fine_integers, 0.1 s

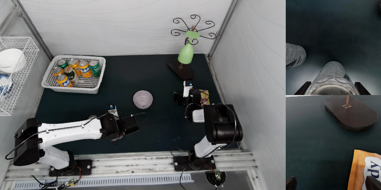R 383 -296 60, 87 8 -49, 4 -100 -8, 89. L 164 79 116, 50 8 -86, 14 -99 -2, 57. Camera -151 -40 892, 54 -2 -84, -4 -100 0
38329,-29613,5982,-26395,3,-15356,8860,16386,7925,11607,-29767,-2079,-8014,5706

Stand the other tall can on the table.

38341,-29604,6002,-26388,-2,-15366,8860,16521,7957,11687,-29505,-2168,-8508,8650
